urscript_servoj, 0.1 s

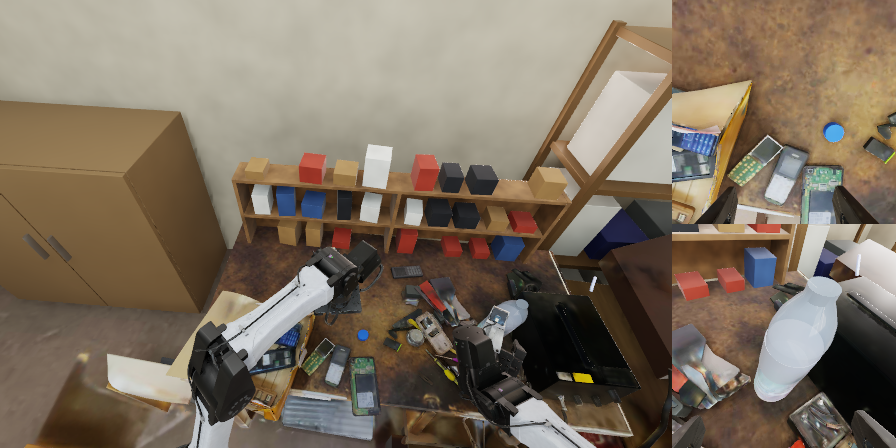R joints 26 64 32 -9 55 24, 308 -312 165, 76 -54 -37, -52 -84 17, 95. L joints -41 112 111 -77 -12 -48, 342 69 181, 29 4 -96, 15 -99 1, 62. Camera -59 60 881, 70 3 -72, 7 -100 3
servoj([0.4620, 1.1120, 0.5632, -0.1488, 0.9645, 0.4156]) # right
rq_move(0) # right
servoj([-0.7075, 1.9573, 1.9411, -1.3455, -0.2162, -0.8351]) # left
rq_move(88) # left

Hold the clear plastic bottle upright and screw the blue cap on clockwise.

servoj([0.5093, 1.2489, 0.4830, 0.1983, 1.1665, 0.4344]) # right
servoj([-0.7577, 2.1251, 2.1275, -1.4205, -0.2198, -0.9393]) # left
rq_move(97) # left
